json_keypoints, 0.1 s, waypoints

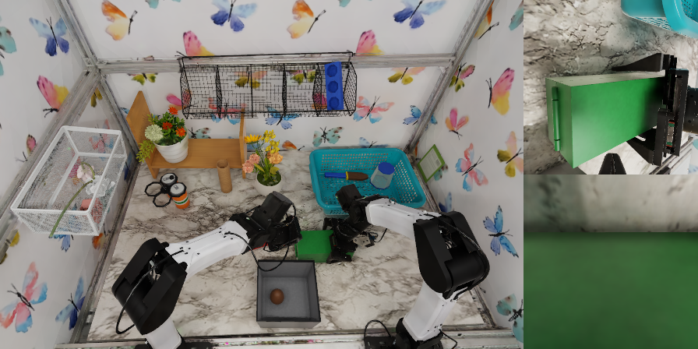R 292 -148 25, -1 39 -92, -100 0 1, 92. L 280 -45 122, 27 -64 -73, 2 -75 66, 0. Camera -132 63 886, 65 -1 -76, -2 -100 -1
{"right": {"points": [293.0, -194.8, 135.7, 347.3, -147.6, 24.7, 235.7, -147.6, 26.2]}, "left": {"points": [247.7, 30.8, 209.5, 279.8, -52.9, 129.1, 279.3, -38.0, 115.8]}}

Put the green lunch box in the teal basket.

{"right": {"points": [291.8, -192.8, 138.2, 345.6, -144.0, 27.6, 234.1, -144.8, 29.2]}, "left": {"points": [248.5, 30.1, 210.5, 280.4, -53.5, 129.9, 279.9, -38.5, 116.7]}}
